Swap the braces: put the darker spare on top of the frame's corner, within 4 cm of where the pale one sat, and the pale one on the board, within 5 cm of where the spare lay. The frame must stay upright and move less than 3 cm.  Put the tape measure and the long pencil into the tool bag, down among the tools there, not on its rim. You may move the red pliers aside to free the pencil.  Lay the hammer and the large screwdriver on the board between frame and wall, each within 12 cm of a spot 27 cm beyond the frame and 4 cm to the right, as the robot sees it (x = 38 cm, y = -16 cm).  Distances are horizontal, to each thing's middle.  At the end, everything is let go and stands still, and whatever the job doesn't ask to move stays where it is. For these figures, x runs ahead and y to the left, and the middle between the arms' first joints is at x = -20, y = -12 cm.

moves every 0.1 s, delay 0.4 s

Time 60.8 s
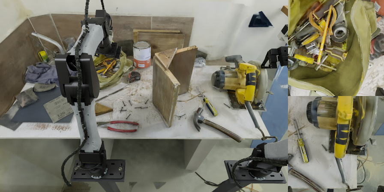C550 R618603373502588548600499499093 L458627427493589546599510496093

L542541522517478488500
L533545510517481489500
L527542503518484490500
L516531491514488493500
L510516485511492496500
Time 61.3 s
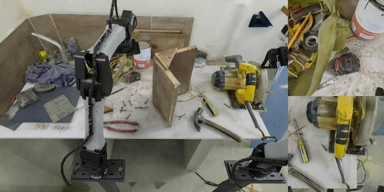C550 R618603373502588548600499499093 L480639434490587548597498524093

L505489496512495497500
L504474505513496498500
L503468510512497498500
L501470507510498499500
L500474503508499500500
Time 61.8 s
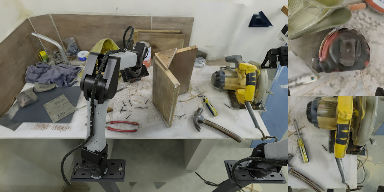C550 R618603373502588548600499499093 L486666425489588546593494535093

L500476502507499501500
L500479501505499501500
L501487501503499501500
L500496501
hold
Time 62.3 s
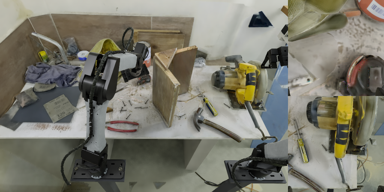C550 R618603373502588548600499499093 L486661427490585552592489537093

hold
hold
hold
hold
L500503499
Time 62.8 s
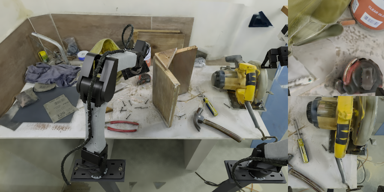C550 R618603373502588548600499499093 L486658427488583555592488537093

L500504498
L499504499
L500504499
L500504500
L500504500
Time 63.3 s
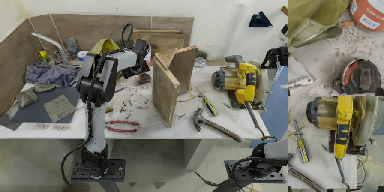C550 R618603373502588548600499499093 L486657428488583555592488537093

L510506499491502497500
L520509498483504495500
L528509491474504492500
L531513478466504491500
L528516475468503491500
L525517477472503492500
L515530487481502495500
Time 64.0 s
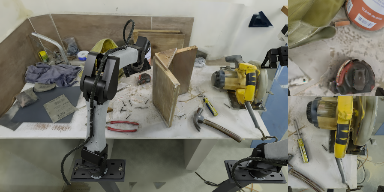C550 R618603373502588548600499499093 L491655431493587549592487536093

L510540499490501497500
L504543502494501499500
L501540505497500499500
L500533506
L499528506
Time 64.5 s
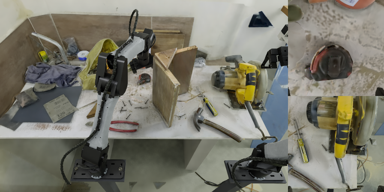C550 R618603373502588548600499499093 L500660431502596527592488537093

L500524506500501500500
L500523504
L498523502
L497522501
L497520500
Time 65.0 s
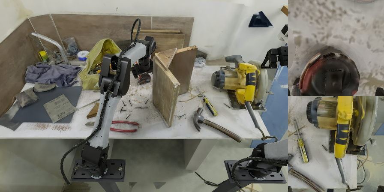C550 R618603373502588548600499499093 L501669434502596527592488537093

L497517499
L496515498
L496513498
L496513497
L496513497
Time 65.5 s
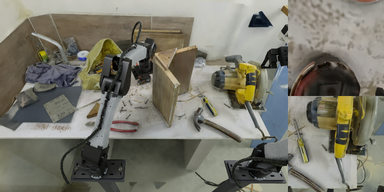C550 R618603373502588548600499499093 L501672435502596528592487537093

L496512497
L497508499
L499504500
L500500500
L501498500
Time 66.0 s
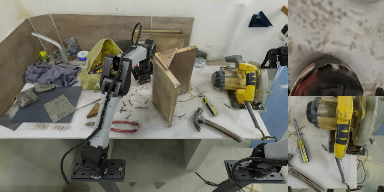C550 R618603373502588548600499499093 L501675434502596526592488537093

L501498500
L501498500
L501498500
L501498500
L501498500
